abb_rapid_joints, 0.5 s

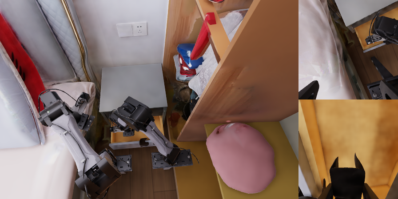R joints 49 129 54 -10 8 -42, 225 74 -141, 15 -3 -99, 99 1 15, 42. L joints 35 63 69 -79 12 59, 185 255 207, 33 0 -95, -40 -91 -14, 91. Camera -111 -44 903, 47 -2 -88, -8 -100 -2
T_ROB_R: MoveAbsJ [49.4,129.1,53.8,-9.5,8.4,-41.8], vmax, fine, tool0;
T_ROB_R: g_MoveTo 42.4;
T_ROB_L: MoveAbsJ [35.5,63.0,68.9,-79.4,11.6,59.2], vmax, fine, tool0;
T_ROB_L: g_MoveTo 90.6;

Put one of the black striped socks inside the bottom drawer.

T_ROB_R: MoveAbsJ [49.1,144.7,57.1,4.6,8.5,-42.1], vmax, fine, tool0;
T_ROB_R: g_MoveTo 0.0;
T_ROB_L: g_MoveTo 92.0;
